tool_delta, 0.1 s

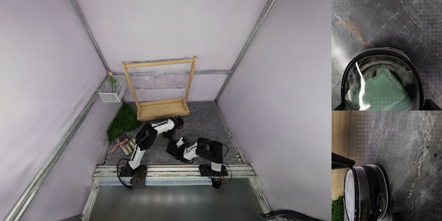R 39 866 343, -25 49 83, 33 85 -40, 16. L 16 846 395, -18 98 12, 48 -2 88, 71. Camera 884, -1 78 63, 100 1 0

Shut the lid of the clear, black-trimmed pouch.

R507503500501485503499 L498500509500499500493
